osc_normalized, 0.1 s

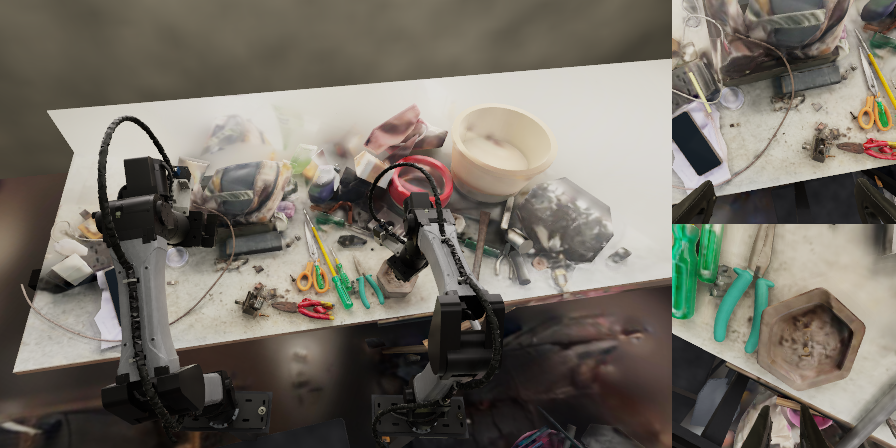R 296 -186 115, 7 9 -99, 66 -75 -3, 21. L 278 270 307, 49 2 -87, 0 -100 -2, 93. Camera -156 -21 972, 57 0 -82, 2 -100 2

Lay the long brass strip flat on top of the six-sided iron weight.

[0.004, 0.000, 0.003, 0.000, 0.000, 0.000, 0.53, 0.000, 0.000, 0.000, 0.000, 0.000, 0.000, -1.00]
